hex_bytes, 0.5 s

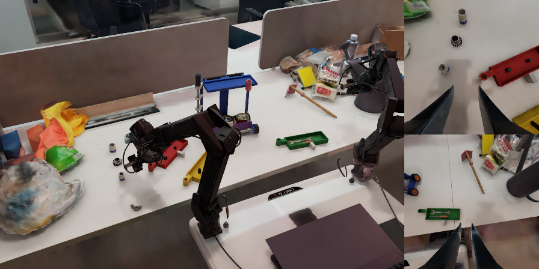R 564 704 1204, -17 82 54, 96 0 29, 17. L -210 855 969, -33 83 45, 78 -2 62, 43. Camera 930, 0 60 80, 100 0 0

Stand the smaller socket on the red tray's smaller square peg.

800800800800800800D057E35A881074288D9297F8
